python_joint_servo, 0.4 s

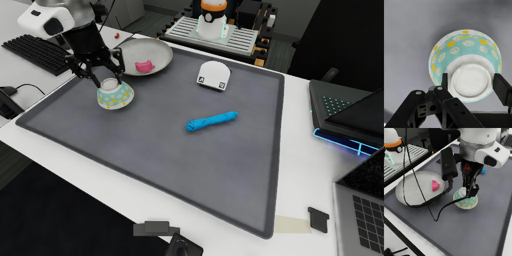R joints -9 31 2 -97 -2 128 -48, 663 -88 99, -2 0 -100, -64 77 1, 61. Camera 900 302 416, -51 -23 -83, -43 90 2
arm.servo_j([-0.160, 0.539, 0.035, -1.701, -0.030, 2.237, -0.830])
arm.gripper.move(0.061)

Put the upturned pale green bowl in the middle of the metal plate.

arm.servo_j([-0.163, 0.498, 0.038, -1.726, -0.026, 2.229, -0.834])
arm.gripper.move(0.045)
